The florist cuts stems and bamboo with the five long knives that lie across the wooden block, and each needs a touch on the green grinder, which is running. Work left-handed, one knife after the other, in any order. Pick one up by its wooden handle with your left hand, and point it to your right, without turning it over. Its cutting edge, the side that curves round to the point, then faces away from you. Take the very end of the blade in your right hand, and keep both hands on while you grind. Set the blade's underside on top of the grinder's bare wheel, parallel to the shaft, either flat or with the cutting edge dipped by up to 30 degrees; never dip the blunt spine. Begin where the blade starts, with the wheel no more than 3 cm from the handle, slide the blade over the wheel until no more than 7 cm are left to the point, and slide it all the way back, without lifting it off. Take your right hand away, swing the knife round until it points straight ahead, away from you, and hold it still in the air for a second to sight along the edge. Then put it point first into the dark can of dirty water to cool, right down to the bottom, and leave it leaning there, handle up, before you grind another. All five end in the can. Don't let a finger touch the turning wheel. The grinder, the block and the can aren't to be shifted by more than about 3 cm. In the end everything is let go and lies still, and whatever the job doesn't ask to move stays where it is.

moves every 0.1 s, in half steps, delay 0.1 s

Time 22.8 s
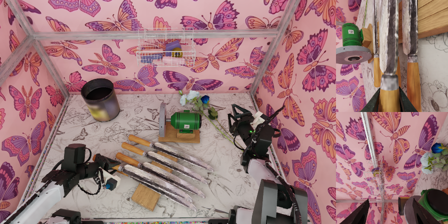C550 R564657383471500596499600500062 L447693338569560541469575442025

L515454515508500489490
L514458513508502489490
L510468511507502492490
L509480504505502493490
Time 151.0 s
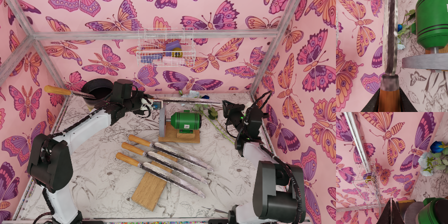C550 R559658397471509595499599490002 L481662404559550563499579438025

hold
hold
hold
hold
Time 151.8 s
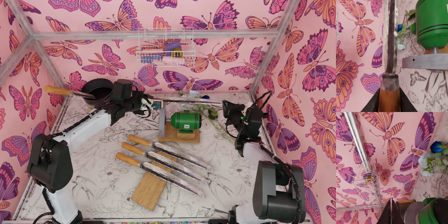C550 R559658397471509595499599490002 L482662404559550563499579438025

hold
hold
hold
hold
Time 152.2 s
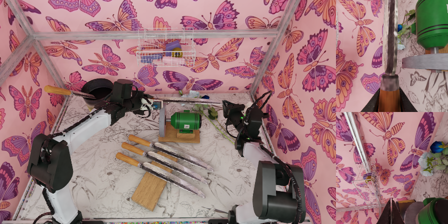C550 R559658397471509595499599490002 L482662404559550563499579438025

hold
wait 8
R500502500500500500540
R499502498500500500540
R502502495500500500540
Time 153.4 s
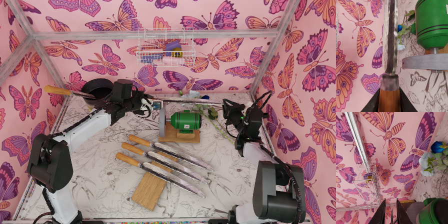C550 R559658397471508595499600491028 L482662403560550562498579439025

R503506492497500499521 L496500505
R509506466497500499514 L494500505
R517504442 L494500505
R524502420 L482494505499492503490
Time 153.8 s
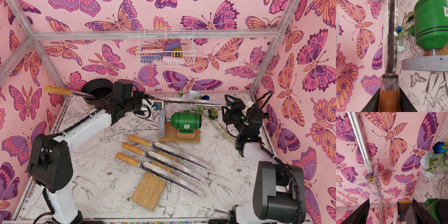C550 R560656396471507596499600493061 L482662403561550562497579439025

R522504412493500499500 L472490503500490504490
R512520437488496499500 L445482503503480510490
R505538461486492498500 L423474504506470515490
R497556490482492500500 L386462503511456521490
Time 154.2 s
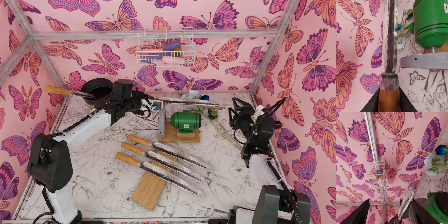C550 R564650385473502596500600498061 L481663403558551563497579438025

R492564502482494500500 L360454499514446527490
R491562505482496500500 L342456490514438531490
R494552501486498498500 L334464485511432535490
R495540496490498498500 L331470473509428534490
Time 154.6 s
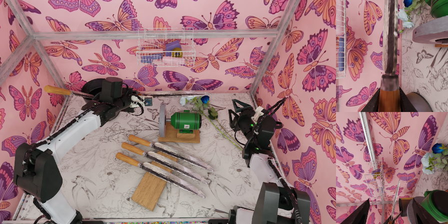C550 R564653386471505596499600495061 L464654404537551578502583445025

R495536494490498498500 L329474465508426532490
R495536494490498498500 L328470452509424531490
R495536494490498498500 L327464441510422528490
R495534494490498498500 L330456428513420525490
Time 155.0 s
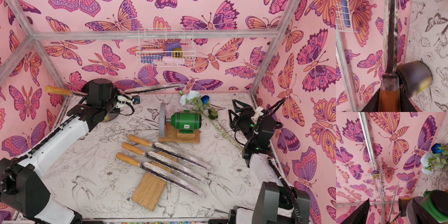C550 R564653386471505596499600494061 L442649399504550587505587450025

R495528496493498499500 L332452420516418521490
R496518497493498499500 L337450407518414518490
R497512499 L341450398520414517490
R497506499 L346452386523414513490
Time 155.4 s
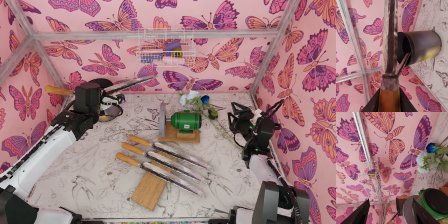C550 R564657385471508595500600492061 L425641390476543587510590458025

L351452377524414512490
L359454368528414510490
L371456364531416511490
R501496502 L389466373530424509490
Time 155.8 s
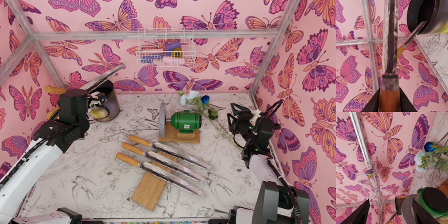C550 R564658385471510595500599490061 L407632376448531579517595474025

R501496502 L406472384527430509490
R501496502 L428484409520442508490
R501496502 L444494427514452509490
R501496502 L458508450505464509490
